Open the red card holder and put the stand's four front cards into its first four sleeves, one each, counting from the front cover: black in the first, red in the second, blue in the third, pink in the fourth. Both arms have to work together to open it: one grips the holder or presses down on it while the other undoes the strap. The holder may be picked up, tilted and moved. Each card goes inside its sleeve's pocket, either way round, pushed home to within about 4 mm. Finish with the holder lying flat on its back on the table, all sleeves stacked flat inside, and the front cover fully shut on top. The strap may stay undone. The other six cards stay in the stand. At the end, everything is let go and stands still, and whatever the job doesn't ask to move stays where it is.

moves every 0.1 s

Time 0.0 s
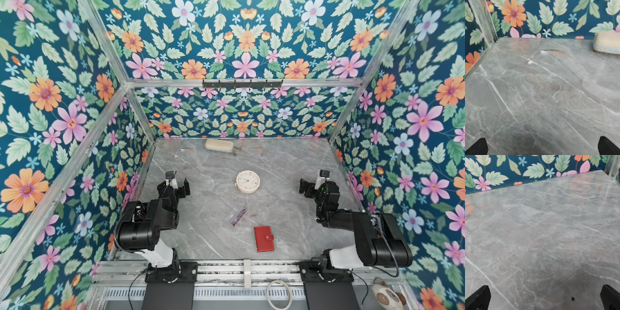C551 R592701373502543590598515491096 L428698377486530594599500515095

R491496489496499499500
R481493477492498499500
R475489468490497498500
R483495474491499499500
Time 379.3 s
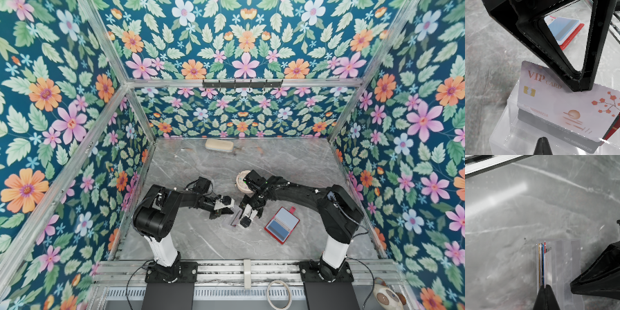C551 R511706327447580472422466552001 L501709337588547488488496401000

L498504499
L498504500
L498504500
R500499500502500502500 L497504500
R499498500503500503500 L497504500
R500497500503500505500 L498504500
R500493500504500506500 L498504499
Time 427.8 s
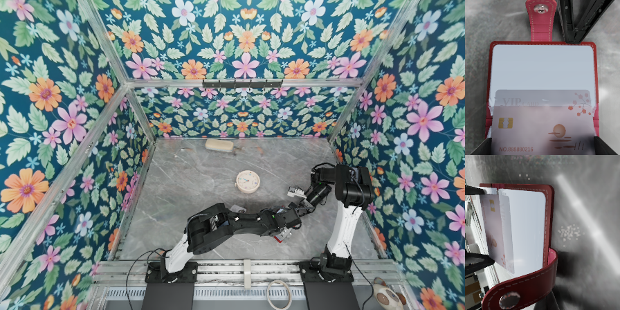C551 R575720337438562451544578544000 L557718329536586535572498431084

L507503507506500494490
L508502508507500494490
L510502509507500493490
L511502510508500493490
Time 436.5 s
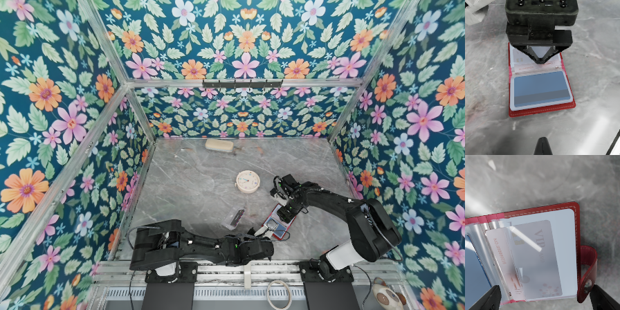C551 R560716335498600503576500565078 L538700313557561554570498428000

R499490496500503503500
R500491496499502502500
R500495495
R501498496
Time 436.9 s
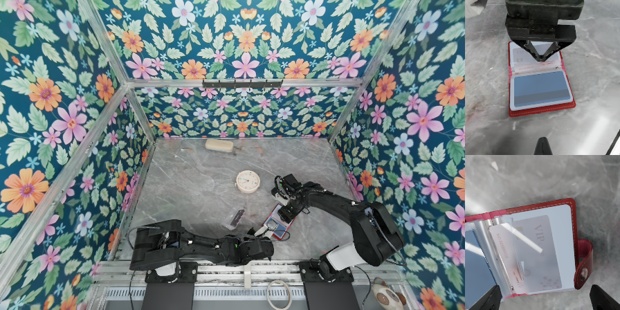C551 R560715335498600504577500564078 L538700313557561554570498428000

R499498498
R498498500
R497498501
R497498503
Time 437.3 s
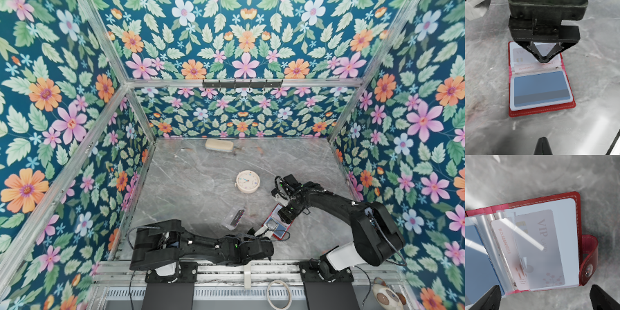C551 R561715334497600502577501564078 L538700313557561554570498428000

R498498503
R498498503
R499499502
R499499502
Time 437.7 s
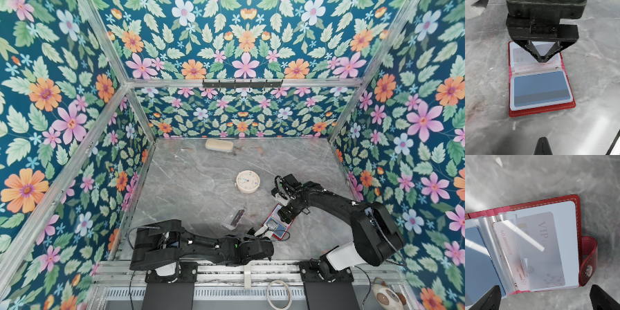C551 R560714334497600502577501564078 L538700313557561554570498428000

hold
hold
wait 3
R499490501
R498479502
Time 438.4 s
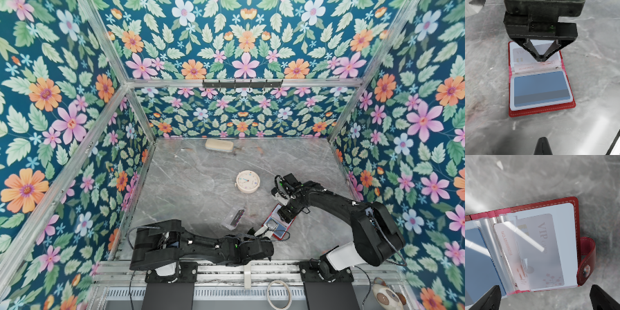C551 R560713335496600503577501564078 L538700313557561554570498428000

R491479507499495499500
R487485508497490498500
R483497508495485495500
R483508505493482494500
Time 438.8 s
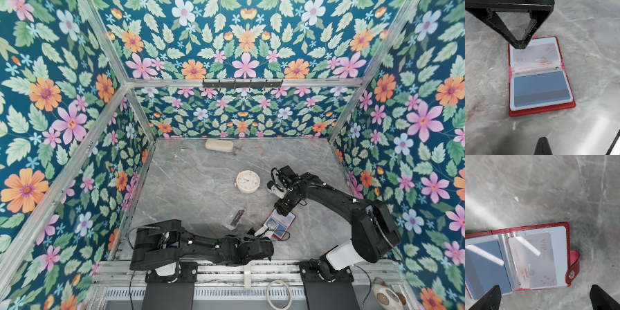C551 R554706340496600504572500570078 L538700313557561554570498428000

R487518503492486493500
R492522502494491493500
R496524501495495494500
R498519501496497495500
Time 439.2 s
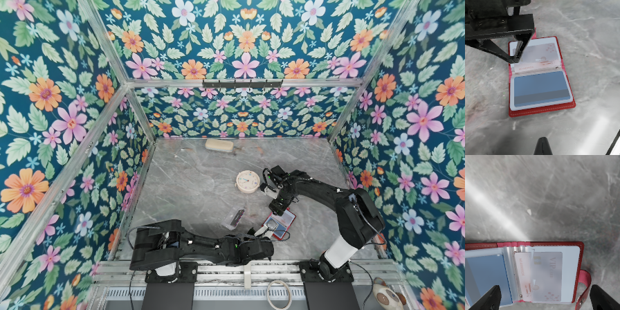C551 R551712341499600497566503575078 L538700313557561554570498428000

R499515502498498496500
R500514503500498497500
R501515501500498497500
R502516499500498497500
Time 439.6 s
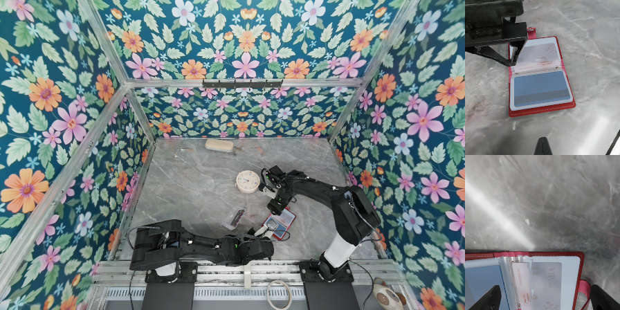C551 R550713342499600498566502576078 L538700313557561554570498428000

R504517497499498497500
R505519495498499496500
R506521493497499496500
R507520493497499496500
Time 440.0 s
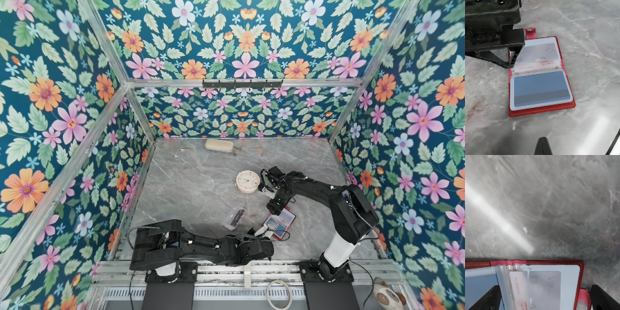C551 R549715343499600499565502576078 L538700313557562554570498428000

R507517492497499496500
R506514493497499496500
R506512493497499496500
R507512493497499496500
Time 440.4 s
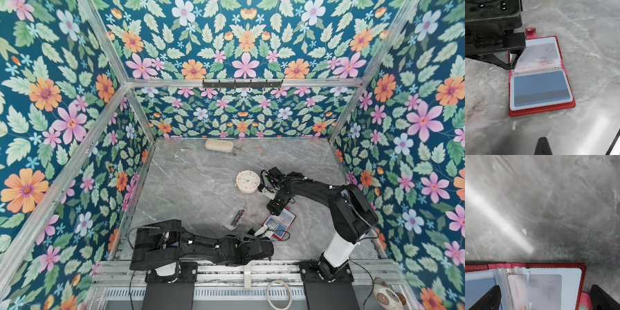C551 R549717343499600499565502576078 L538701313557562554570498428000

R507512493497499496500
R506510493497499496500
R504507496498499497500
R502502498
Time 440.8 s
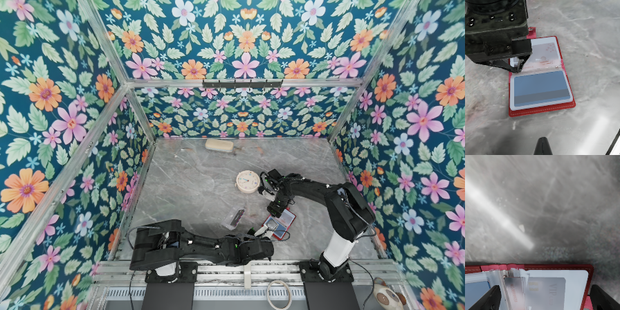C551 R551719342502600496565502576078 L538701313557562554570498428000

hold
hold
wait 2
R502501497
R504502496
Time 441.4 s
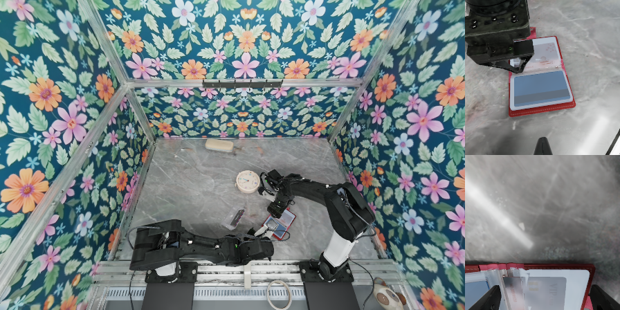C551 R551720341503600495565502576078 L538701313557562554570498428000

R506503495
R503500498
R501499502
R500498503503500502500
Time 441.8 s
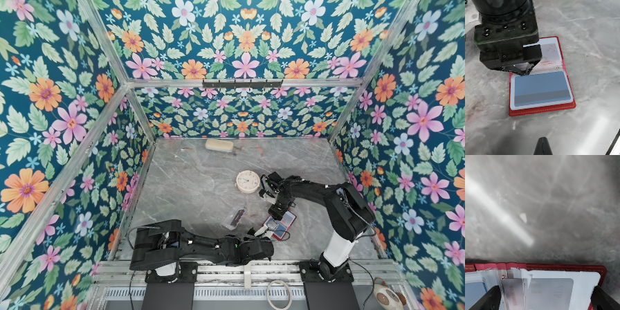C551 R552722339504600494564502577078 L538701313557562554570498428000

R500499503
R500499503
R500500502
R499501502
